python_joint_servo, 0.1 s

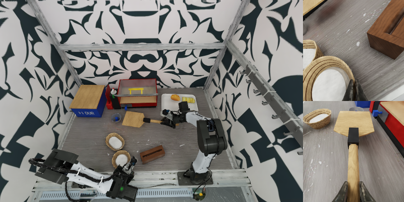R joints 5 101 56 -23 -56 -63, 334 -133 87, 13 84 -53, 99 -15 0, 19. L joints -106 86 35 -42 -53 -67, 75 84 47, 77 -18 -61, -48 -80 -35, 5. Camera -120 -47 884, 63 -1 -78, -2 -100 0
right.servo_j([0.093, 1.756, 0.980, -0.403, -0.980, -1.108])
right.gripper.move(0.019)
left.servo_j([-1.848, 1.496, 0.610, -0.741, -0.918, -1.177])
left.gripper.move(0.005)

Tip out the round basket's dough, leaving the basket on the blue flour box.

right.gripper.move(0.000)
left.servo_j([-1.846, 1.471, 0.620, -0.775, -0.937, -1.175])
left.gripper.move(0.000)
